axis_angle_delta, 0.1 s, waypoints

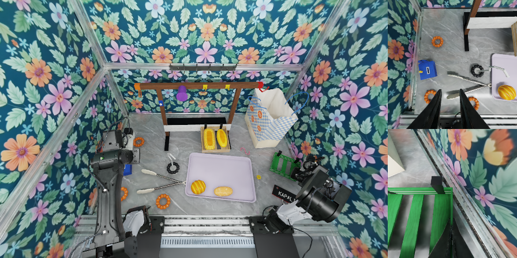R 258 -535 38, 62 -34 -71, -48 -88 1, 4. L 239 339 257, 56 0 -83, 0 -100 0, 31. Camera -127 72 901, 63 -1 -78, 0 -100 1

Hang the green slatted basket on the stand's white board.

right position: 0.7 2.8 5.1; rotation: 0.88 -0.45 0.11 0.8; gripper: 0.0
left position: 0.0 0.0 0.0; rotation: 0.09 -0.83 0.56 0.7; gripper: 3.1
